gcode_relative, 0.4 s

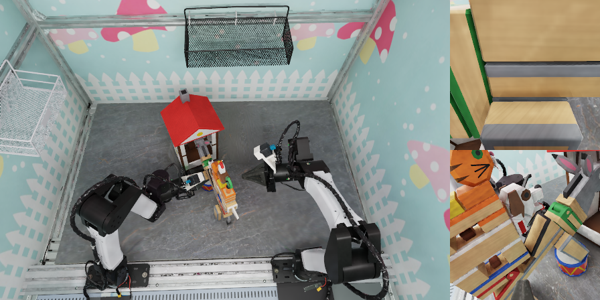R 254 -118 216, 4 96 -26, 94 -12 -32, 0. L 319 13 93, 44 -89 -14, -84 -36 -41, 30. Camera -105 -27 986, 51 -3 -86, -3 -100 2

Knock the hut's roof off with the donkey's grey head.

T1 G91 G1 X25.5 Y6.1 Z-14.7 A2.8 B-5.6 C-1.2 S0.0
T2 G91 G1 X0.0 Y0.0 Z0.0 A0.0 B0.0 C0.0 S0.0
